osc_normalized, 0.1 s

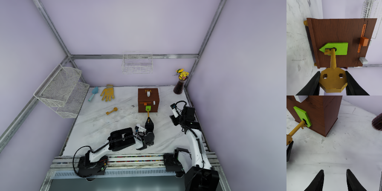R 276 -292 171, 67 24 -70, 46 -88 14, 39. L 286 -107 82, 100 -1 0, 0 -1 100, 42. Camera -109 -49 904, 63 -2 -78, -3 -100 0

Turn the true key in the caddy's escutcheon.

[0.000, 0.000, 0.000, 0.000, 0.000, 0.000, 0.16, 0.000, 0.000, 0.000, 0.000, 0.000, 0.000, 0.26]
